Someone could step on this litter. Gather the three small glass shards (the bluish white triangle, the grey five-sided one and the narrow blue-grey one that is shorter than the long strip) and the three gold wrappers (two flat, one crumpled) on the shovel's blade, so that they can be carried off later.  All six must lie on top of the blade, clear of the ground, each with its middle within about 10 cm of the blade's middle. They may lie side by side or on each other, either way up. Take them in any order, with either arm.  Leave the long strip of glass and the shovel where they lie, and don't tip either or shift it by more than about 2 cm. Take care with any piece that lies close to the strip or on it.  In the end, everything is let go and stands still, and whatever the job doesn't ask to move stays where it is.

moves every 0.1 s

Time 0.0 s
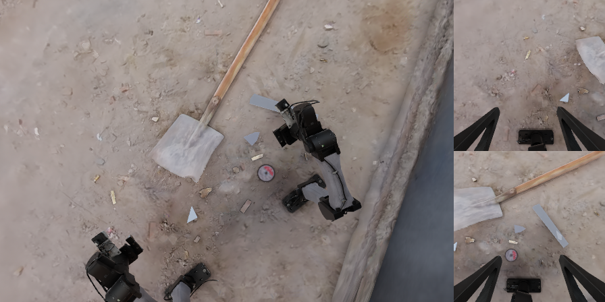C583 R553795313470587539581501559092 L408797208472587539580499560092

R502502502500500500460
R505504504500500500460
R510513508499498499471
R515520513499497499491
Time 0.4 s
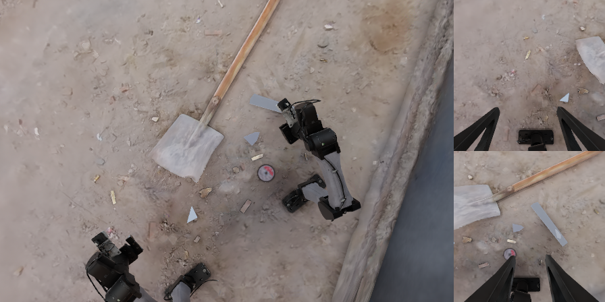C583 R555798314473588538582500558046 L408797208472587539580499560092

R519534519499494499495
R521543523499491499500
R524553527500488499500
R525557532501486500500
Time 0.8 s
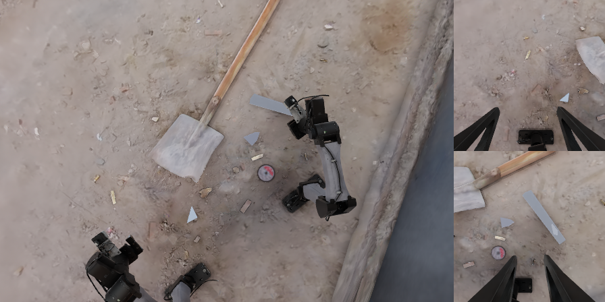C583 R566814320476592531580501559044 L408797208472587539580499560092

R526563536501485500500
R526566538502484500500
R526565538502484500500
R526562538503484499500
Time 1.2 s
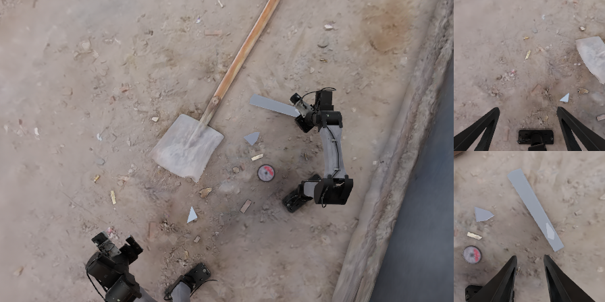C583 R577838329476594523575503566044 L408797208472587539580499560092

R523555536503485500500
R521551532503486500500
R516540525503488501500
R512532519503489501500
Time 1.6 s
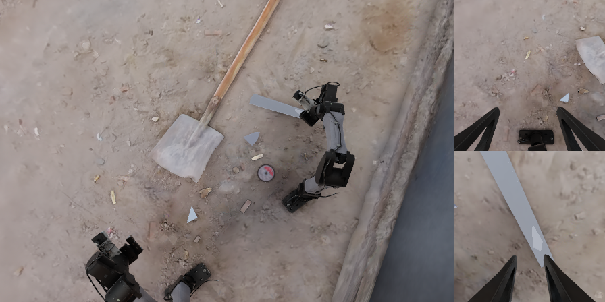C583 R586855338477595520568501573044 L408797208472587539580499560092

R506520512502492502500
R502513507501494503500
R498507503501496503500
R497504501500497504500
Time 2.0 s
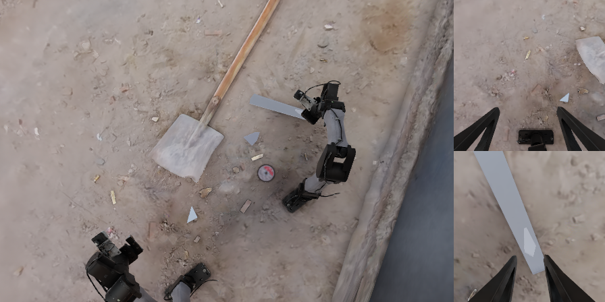C583 R588859340477595520564499577044 L408797208472587539580499560092

R496502500500498504500
R496503498499498504500
R496503498499499504500
R495503497498499504500
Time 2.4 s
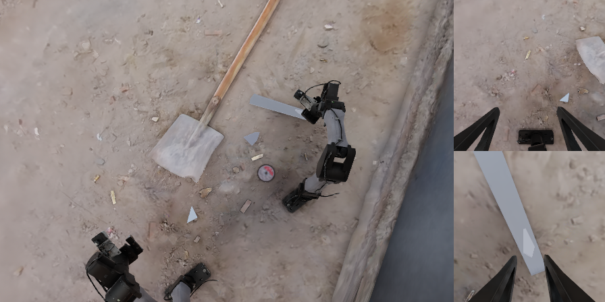C583 R588859341477595521564499577044 L408797208472587539580499560092

R496503497498499504500
R497502497498499503500
R498501497
R499499498
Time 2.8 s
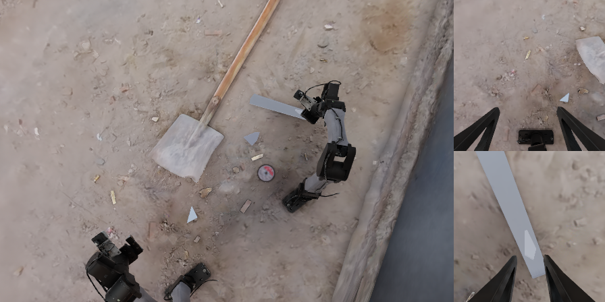C583 R587859341474594520563501578044 L408797208472587539580499560092

hold
hold
hold
R501506498499501500494
R502512498499501500494
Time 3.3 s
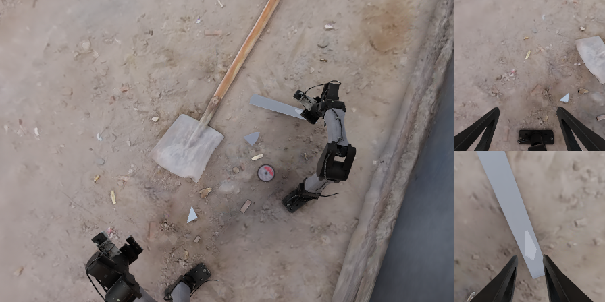C583 R587859341473594520563501578040 L408797208472587539580499560092

R502517498
R503520498500502500500
R503518501
R502514504503502499500
